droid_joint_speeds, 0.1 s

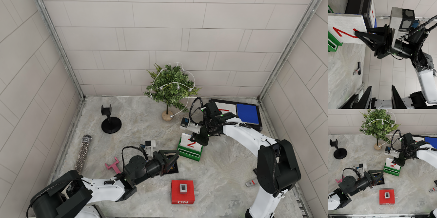R joints 22 103 78 -43 -22 -44, 360 -91 123, 17 47 -87, -94 33 -1, 10. L joints -47 80 19 57 9 -92, 237 -3 198, 53 -84 -6, 7 -3 100, 30. Camera -129 54 922, 65 -1 -76, 0 -100 1

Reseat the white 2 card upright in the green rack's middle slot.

[0.00, -0.01, -0.02, 0.02, 0.00, 0.00, 0.75, 0.00, 0.00, 0.00, 0.00, 0.00, 0.00, 0.68]
